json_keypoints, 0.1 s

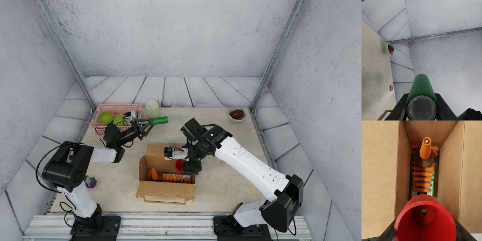R 179 -70 227, 2 42 -91, 100 -1 2, 62. L 397 84 247, 52 -84 14, -17 6 98, 35. Camera -145 -56 875, 66 0 -75, 0 -100 1
{"right": {"points": [176.5, -120.9, 335.9, 138.4, -69.8, 226.3, 220.2, -70.8, 227.9]}, "left": {"points": [334.2, 185.2, 230.0, 392.2, 86.0, 274.0, 401.7, 82.8, 220.4]}}

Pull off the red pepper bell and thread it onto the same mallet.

{"right": {"points": [176.6, -120.3, 331.6, 141.5, -69.1, 222.1, 217.5, -69.9, 223.8]}, "left": {"points": [334.3, 185.2, 230.1, 392.6, 85.8, 271.5, 401.3, 82.9, 223.1]}}
